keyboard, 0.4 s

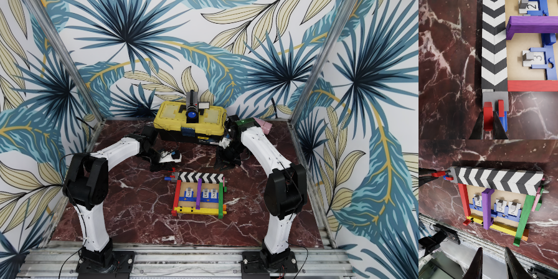R 49 722 421, -45 88 -16, 89 45 -4, 23. L -166 823 476, 57 82 -2, -4 1 -100, 9. Camera 898, 1 79 62, 100 -2 0

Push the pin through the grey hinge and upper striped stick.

L> x9
